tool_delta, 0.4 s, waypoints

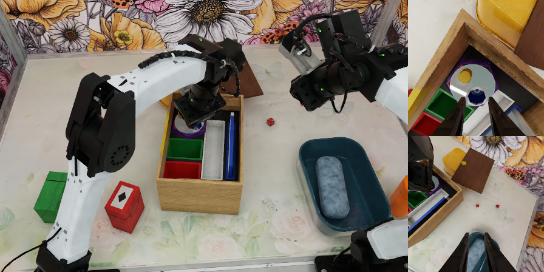R 202 567 567, -25 77 58, 79 -19 58, 26. L -20 698 592, -14 97 22, 83 0 55, 37. Camera 813, 0 79 61, 100 0 0

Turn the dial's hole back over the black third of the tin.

R500500500500500500501 L501490478505498502501
